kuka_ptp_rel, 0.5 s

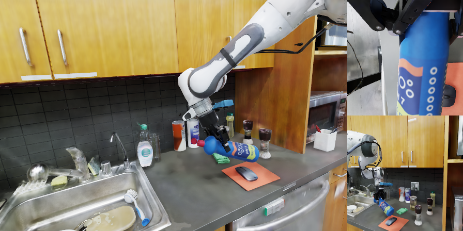R joints -3 22 28 -109 -20 104 -52, 488 156 151, -31 -30 -91, 95 -12 -28, 53. Camera -21 575 441, 90 -38 -21, -40 -91 -8

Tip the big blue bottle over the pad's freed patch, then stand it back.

PTP_REL {A1 -8.50, A2 -7.56, A3 -0.08, A4 -8.95, A5 33.51, A6 22.38, A7 -20.06}
GRIP(12.4)
